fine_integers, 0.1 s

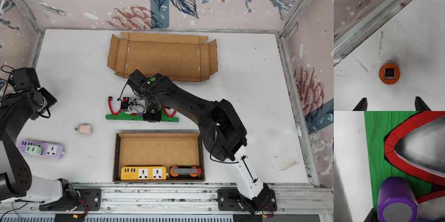R 309 36 22, 1 9 -100, 100 -4 1, 29. L 329 447 70, 32 38 -87, 76 -65 -1, 55. Camera -12 -4 847, 38 -2 -92, 0 -100 2
30908,3587,2239,-22197,-21385,-1116,2895,32913,44694,6970,-25829,-11808,-6780,5524

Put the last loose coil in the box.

30804,3539,2470,-22174,-21357,-1007,0,32937,44695,6975,-25831,-11790,-6805,5586
